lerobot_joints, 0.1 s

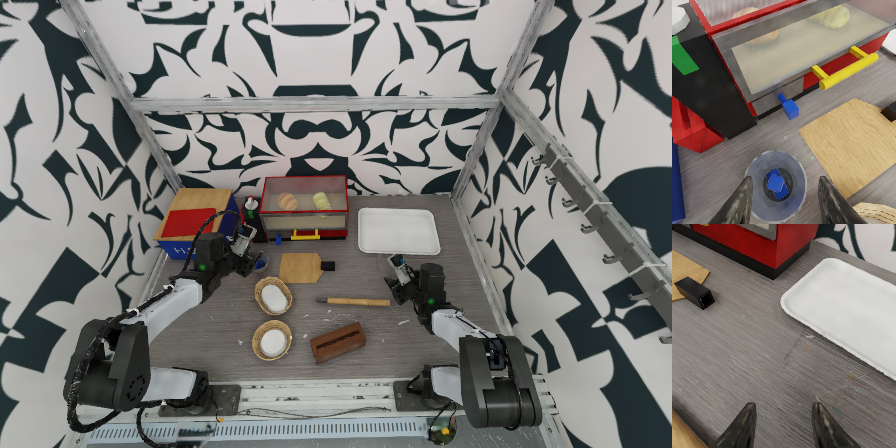R joints 0 72 19 17 -23 -23, 318 -237 72, 74 39 -54, 53 -84 11, 42. L joints -8 80 42 2 16 16, 384 202 129, 73 -39 -56, -51 -86 -7, 46. Camera -120 -47 884, 63 -1 -78, -2 -100 0
{"right_j1.pos": 0.1, "right_j2.pos": 71.7, "right_j3.pos": 19.0, "right_j4.pos": 17.0, "right_j5.pos": -23.4, "right_j6.pos": -22.8, "right_grip.pos": 45, "left_j1.pos": -8.3, "left_j2.pos": 79.5, "left_j3.pos": 41.7, "left_j4.pos": 2.4, "left_j5.pos": 16.0, "left_j6.pos": 16.2, "left_grip.pos": 50}

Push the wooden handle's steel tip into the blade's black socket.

{"right_j1.pos": -0.5, "right_j2.pos": 72.8, "right_j3.pos": 23.8, "right_j4.pos": 7.7, "right_j5.pos": -35.9, "right_j6.pos": -33.5, "right_grip.pos": 45, "left_j1.pos": -12.5, "left_j2.pos": 85.7, "left_j3.pos": 51.1, "left_j4.pos": -6.0, "left_j5.pos": 23.4, "left_j6.pos": 24.6, "left_grip.pos": 50}
